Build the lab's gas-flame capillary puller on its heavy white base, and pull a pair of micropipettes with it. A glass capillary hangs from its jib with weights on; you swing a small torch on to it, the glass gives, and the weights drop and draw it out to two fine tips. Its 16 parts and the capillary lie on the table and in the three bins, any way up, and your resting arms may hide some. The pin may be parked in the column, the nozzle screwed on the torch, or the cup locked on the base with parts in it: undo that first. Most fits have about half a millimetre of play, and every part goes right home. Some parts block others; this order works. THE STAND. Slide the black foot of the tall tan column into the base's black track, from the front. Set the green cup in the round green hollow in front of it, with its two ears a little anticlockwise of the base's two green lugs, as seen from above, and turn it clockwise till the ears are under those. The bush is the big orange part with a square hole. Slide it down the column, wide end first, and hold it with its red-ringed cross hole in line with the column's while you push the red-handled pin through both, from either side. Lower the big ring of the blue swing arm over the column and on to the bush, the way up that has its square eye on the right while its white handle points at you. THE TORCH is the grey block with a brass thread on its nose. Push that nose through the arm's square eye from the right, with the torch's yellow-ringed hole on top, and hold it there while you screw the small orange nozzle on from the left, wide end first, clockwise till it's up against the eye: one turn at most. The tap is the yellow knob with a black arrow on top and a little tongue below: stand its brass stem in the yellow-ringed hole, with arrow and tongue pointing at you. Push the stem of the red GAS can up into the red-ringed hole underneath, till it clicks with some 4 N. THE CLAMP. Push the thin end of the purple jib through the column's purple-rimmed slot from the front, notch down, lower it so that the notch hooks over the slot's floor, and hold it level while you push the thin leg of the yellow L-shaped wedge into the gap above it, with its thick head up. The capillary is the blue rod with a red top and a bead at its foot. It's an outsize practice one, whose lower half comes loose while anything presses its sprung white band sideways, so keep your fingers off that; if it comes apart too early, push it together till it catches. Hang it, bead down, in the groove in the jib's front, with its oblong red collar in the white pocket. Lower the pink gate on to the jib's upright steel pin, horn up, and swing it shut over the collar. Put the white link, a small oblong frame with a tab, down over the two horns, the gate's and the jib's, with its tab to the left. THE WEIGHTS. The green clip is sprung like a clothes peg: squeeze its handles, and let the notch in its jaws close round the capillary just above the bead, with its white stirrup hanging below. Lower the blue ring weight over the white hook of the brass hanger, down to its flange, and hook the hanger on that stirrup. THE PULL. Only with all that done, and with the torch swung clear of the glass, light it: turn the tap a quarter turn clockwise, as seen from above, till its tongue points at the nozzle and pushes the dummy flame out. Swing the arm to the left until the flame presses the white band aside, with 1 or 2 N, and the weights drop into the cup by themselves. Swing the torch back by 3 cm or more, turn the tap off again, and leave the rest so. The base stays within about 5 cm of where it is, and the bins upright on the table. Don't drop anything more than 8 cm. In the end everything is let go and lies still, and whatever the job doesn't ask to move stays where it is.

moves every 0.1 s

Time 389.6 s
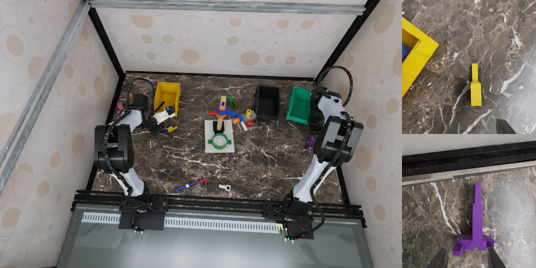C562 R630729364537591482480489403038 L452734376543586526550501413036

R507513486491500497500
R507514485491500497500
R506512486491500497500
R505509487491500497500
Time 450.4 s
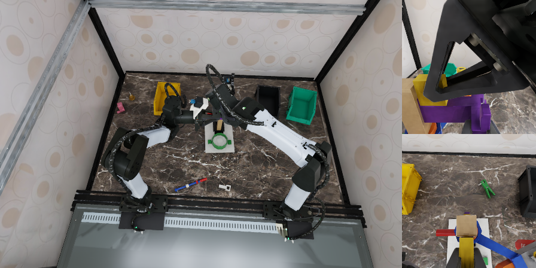C562 R517681374499569572600501501012 L514687362600502502502499400014

hold
hold
hold
R499500500499500501526 L500500500500500500525
R499500499499500501526 L500500500500500500525
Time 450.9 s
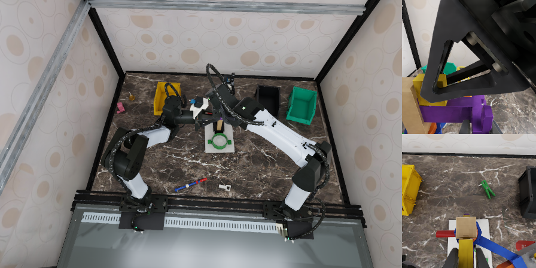C562 R517681375499569572600502500026 L514687362600503502502498400027

R499500499499500501520 L500499500501500500520
R497501496 L500496499503500499500
R497501496 L500495499504500499500
R498502496 L500495499504501499500
R499501497 L500495499504501499500
R499502497 L500495499504501499500
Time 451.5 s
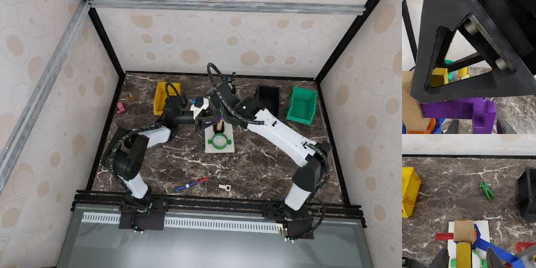C562 R518680375499569573600502500036 L514688362600504502502496400037

R499501498 L486498496502502500500
R499501498 L471502493499503501500
L458505490497504502500
L468502488497505501500
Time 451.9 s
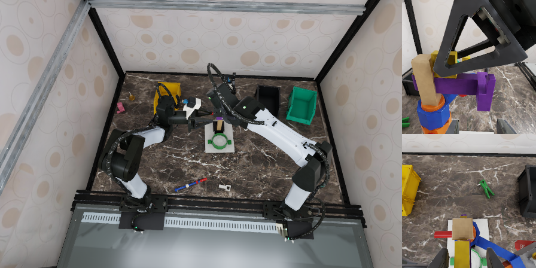C562 R518681374499570572600502500036 L505690363600504504504496400037

R499489489 L482503485496506502500
R500479478 L491508483493505503500
R501471469501500499500 L491513483490504505500
R505476476 L493509486492503504500
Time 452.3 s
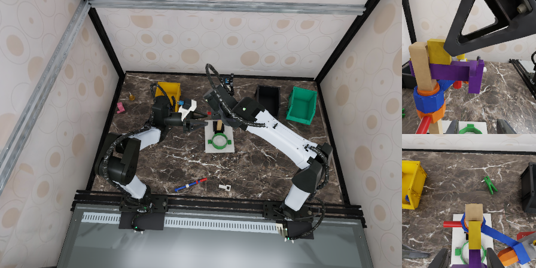C562 R515677369496571571600503502036 L501691360600507501501491400037

R511482486502502498500 L491512487491503505500
R514488495502503498500 L488516485488502506500
R512491499503503499500 L483521480484502508500
R510490500503503499500 L479523475481503510500
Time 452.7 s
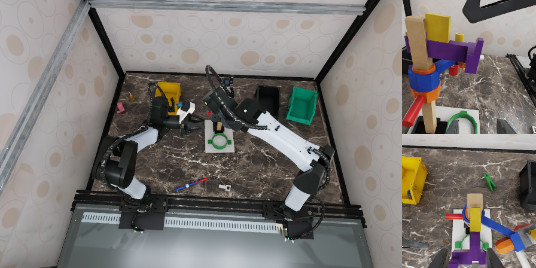C562 R515675366497571570600501503036 L498696358599514500503482402037

R509490501504503500500 L478526472479502512500
R508491500503502500500 L479525472477502513500
R506493500 L487516468480499517500
R503497501 L492510465483497521500
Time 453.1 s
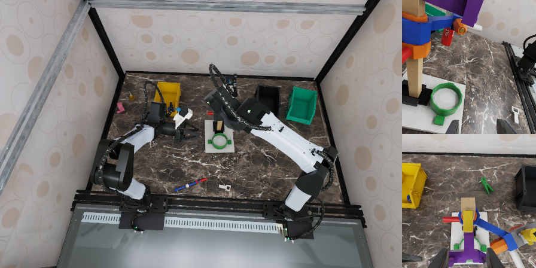C562 R517672366498569572600502501036 L492704352596529498509464407037

R501502501 L493505458486496523500
R500504501 L492505454487497524500
R500504501 L487509453487497525500
R499504501 L482513451486497526500
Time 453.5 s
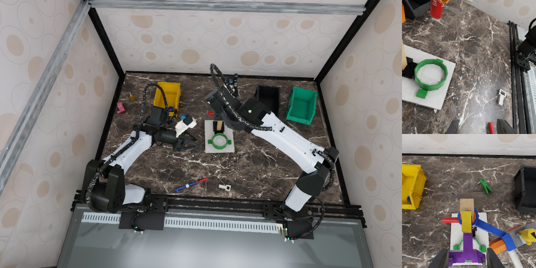C562 R518672366498569572600502501036 L491704340587549498519461410037

R499504501 L484512462488497520500
R499504501 L480511462489497520500
R499504501 L477512460489498521500
R499504500 L479510462490498519500
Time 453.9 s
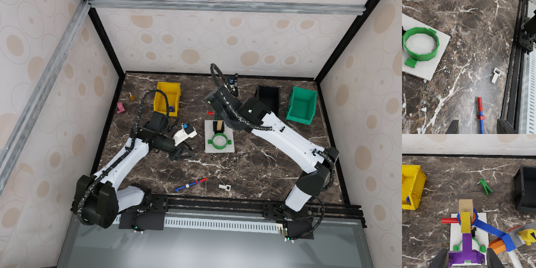C562 R518672366498569573600502500036 L486707330576564496528462412037

R498504500 L476510459490499519500
R498504500 L472510458491499520500
R498504500 L473510460491499519500
R498503500 L469510458491499519500
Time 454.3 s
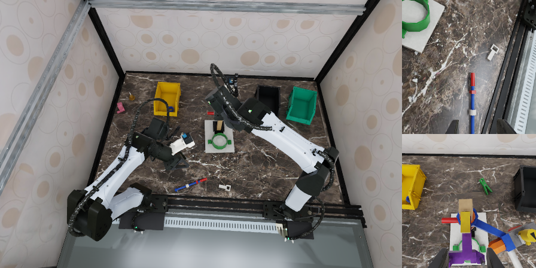C562 R518672366499569572600502500036 L480708320565576495533465412037

R498503500 L466511458491499520500
R498502500 L465511458491499520500
R498502500 L462512458492498521500
L458512459493497523500
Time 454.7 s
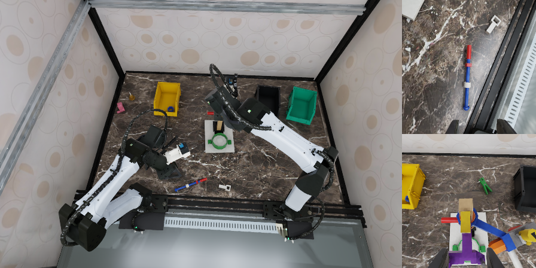C562 R518673366499569572600501500036 L472709311552585495538471412037

L463511465494497520500
L477514476494497520500
L490516486495496520500
L508520496495498522500
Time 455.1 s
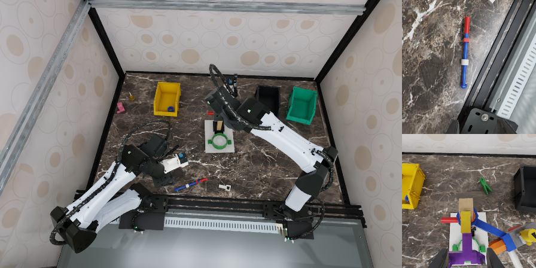C562 R518673366499569572600501500036 L468712304537593494539478411037

L520521505496498522500
L520516510498496517500
L524513514499497517500
L527511514500499519500
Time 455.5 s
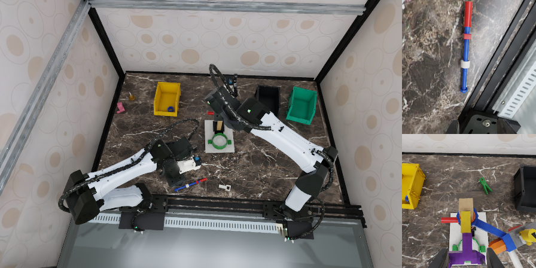C562 R518673366499569572600501500036 L475720306515598488541482410037

L526509511499501518500
L519509509499501517500
L510507507499500516500
L509503505499500515500
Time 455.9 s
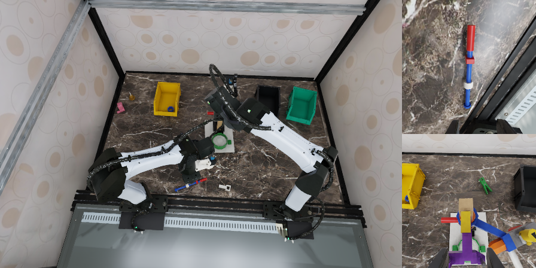C562 R518673366499569572600501500036 L485724310500599486539487409037

L508504503497501517500
L504505501497501518500
L502504500497501519500
L501504500497501520500
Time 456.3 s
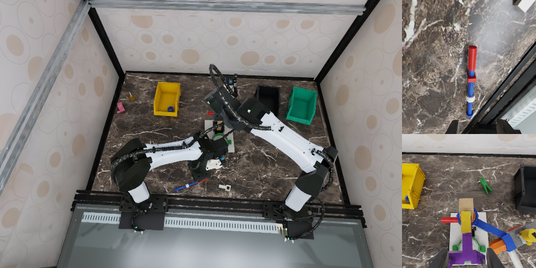C562 R518673366499569572600501500036 L492728312488598485538491408037

L506506502496502525500
L509507504495503528500
L503504501496502524500
L497501499497501520500
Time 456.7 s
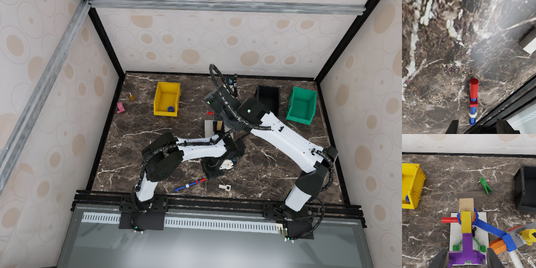C562 R517673366499569572600501500036 L501733315472595484535494407037

L492496497497500518500
L496496499497500516500
L495499498497500515500
L491498496497500515500
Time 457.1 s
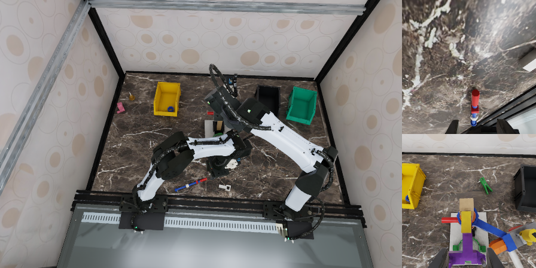C562 R517673366499569572600501500036 L505735317467593484534496406037

L489496495497500514500
L489495495498500513500
L488495495498500513500
L489496495498500513500
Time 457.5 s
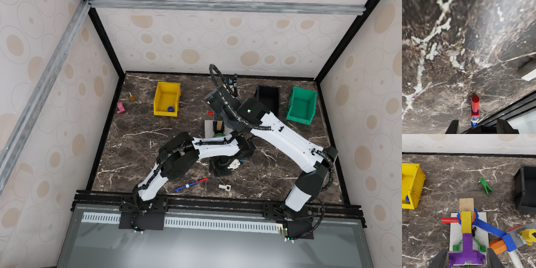C562 R517673366499569572600501500036 L508736317465592484534497406037

L489496495498500513500
L486495494497500513500
L483494494497499512500
L482493493498499511500
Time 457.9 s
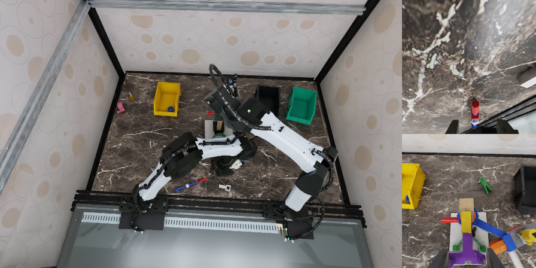C562 R517673366499569572600501500036 L509737318463592484533497406037

L482492493498499511500
L482492493498499511500
L482492493498499511500
L484493494498500510500
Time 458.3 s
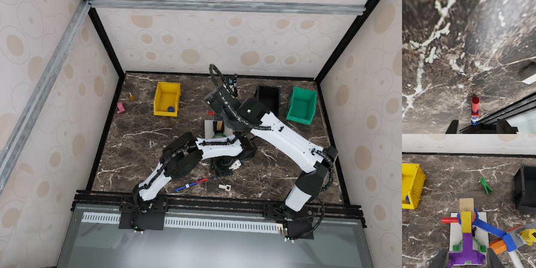C562 R517673366499569572600501500036 L507736317460590484534498406037

L486494495498500508500
L489495496498500506500
L493496497499500504500
L496498498
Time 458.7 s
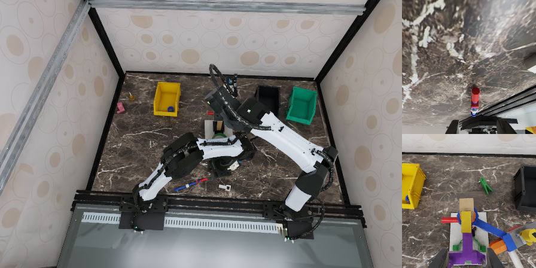C562 R517673366499569572600501500036 L505735316455588483534499406037

hold
hold
hold
hold
L501511501501500494500
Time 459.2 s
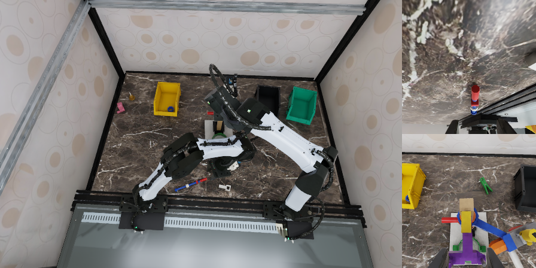C562 R517673366499569572600501500036 L504735316455587483534499406037

L501519502502499490500
L501523502503499488500
L502515502503500488500
L506507503503500488500
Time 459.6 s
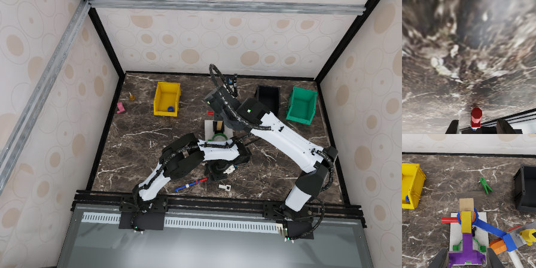C562 R517673366499569572600501500036 L501742315456588483534499406037

L504503502502500491500
L501503501501500493500
L501501501500500494500
L500499501500500494500
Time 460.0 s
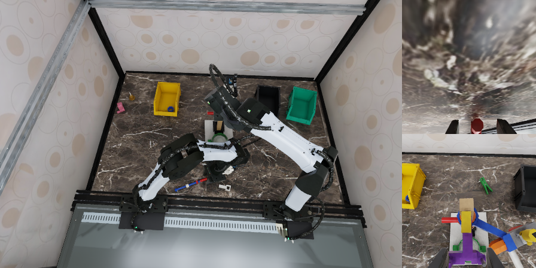C562 R517673366499569572600501500036 L501745314458589484534499406037

L500499500500500495500
L497500499500500496500
L498499500499500496500
L500498500500500495500
